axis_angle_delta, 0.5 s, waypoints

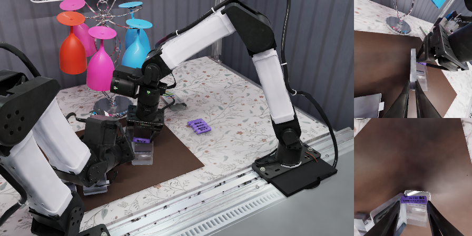R 263 9 38, 24 8 -97, -44 -88 -18, 50. L 214 88 61, 70 -56 -44, -40 -82 40, 9. Camera -498 322 621, 74 -42 -54, -49 -87 0

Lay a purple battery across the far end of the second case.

right position: -0.3 -0.8 -0.7; rotation: -0.64 0.75 0.14 1.5; gripper: 6.5
left position: 0.0 0.0 0.0; gripper: 0.5
